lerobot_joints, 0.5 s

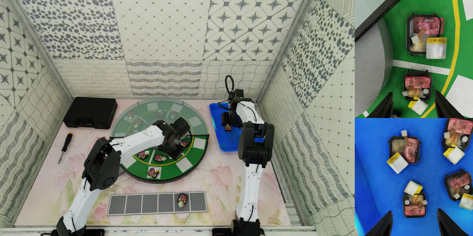R joints -6 134 114 -52 0 1, 523 -359 40, 27 -3 -96, -12 -99 0, 60. L joints -48 132 112 -59 -5 -12, 347 -51 50, 19 -9 -98, -57 -82 -4, 56. Camera -110 -61 874, 63 -1 -77, -1 -100 1
{"right_j1.pos": -5.6, "right_j2.pos": 134.5, "right_j3.pos": 113.8, "right_j4.pos": -52.1, "right_j5.pos": -0.2, "right_j6.pos": 0.9, "right_grip.pos": 66, "left_j1.pos": -47.8, "left_j2.pos": 132.1, "left_j3.pos": 112.5, "left_j4.pos": -58.6, "left_j5.pos": -5.4, "left_j6.pos": -12.0, "left_grip.pos": 61}

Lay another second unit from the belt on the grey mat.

{"right_j1.pos": -5.7, "right_j2.pos": 137.1, "right_j3.pos": 110.2, "right_j4.pos": -47.4, "right_j5.pos": -0.6, "right_j6.pos": 0.3, "right_grip.pos": 66, "left_j1.pos": -46.6, "left_j2.pos": 126.1, "left_j3.pos": 101.5, "left_j4.pos": -49.8, "left_j5.pos": -1.9, "left_j6.pos": -3.2, "left_grip.pos": 61}
